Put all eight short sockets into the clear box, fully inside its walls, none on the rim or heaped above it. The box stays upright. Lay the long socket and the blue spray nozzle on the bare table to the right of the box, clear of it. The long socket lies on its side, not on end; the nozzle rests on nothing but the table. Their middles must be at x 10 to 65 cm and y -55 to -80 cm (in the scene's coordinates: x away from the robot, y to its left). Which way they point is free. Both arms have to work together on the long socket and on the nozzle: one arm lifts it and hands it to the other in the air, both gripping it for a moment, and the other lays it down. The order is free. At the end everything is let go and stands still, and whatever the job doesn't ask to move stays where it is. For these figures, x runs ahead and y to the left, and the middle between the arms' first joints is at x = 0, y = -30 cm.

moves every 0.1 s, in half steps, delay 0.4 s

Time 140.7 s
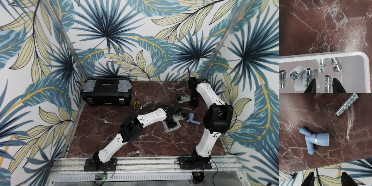C553 R603692361526596491531500595038 L564715334540592501521492402025

L500504503
L498504501
L500504500
L500506500
L500504500
L500460500
L499416498
L486384493500500506500
L464384483496500514500
L426438463492498525515
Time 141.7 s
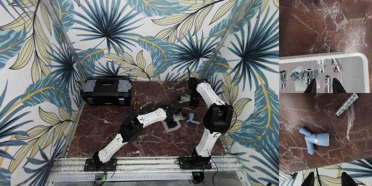C553 R603692361526596491531500595038 L564714334540592501521492402025

L399494449489498533515
L383534440487498537509
L392520447492498528500
L406500454497498518500
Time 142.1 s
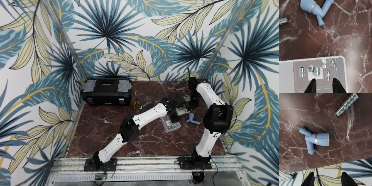C553 R603692361526596491531500595038 L566691336546588505521495402028

L414492460500498513500
L445494476502500509500
L444502477502500509500
L435510474502498512500
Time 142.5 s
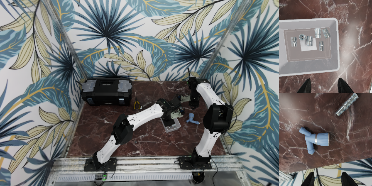C553 R603692361526596491531500595038 L547693327529596499523492403039

L414514463499498517500
L440504475501498510500
L441506477501498510500
L433518470500498513500
